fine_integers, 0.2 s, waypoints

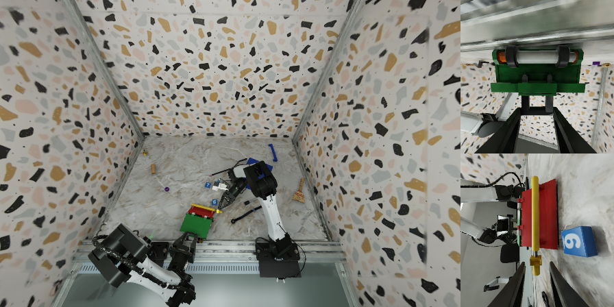R 194 -30 42, -68 67 -29, 33 -7 -94, 36. L 46 94 87, 92 -23 -31, 24 97 -1, 47. Camera -133 -52 872, 64 -3 -76, 0 -100 4
19401,-3011,4240,-16649,-8895,4209,3578,4604,9440,8718,2175,18747,-1780,4746

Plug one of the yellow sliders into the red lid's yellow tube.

20607,-4658,4918,-16666,-8845,4204,3642,4615,9454,8740,2177,18746,-1777,251
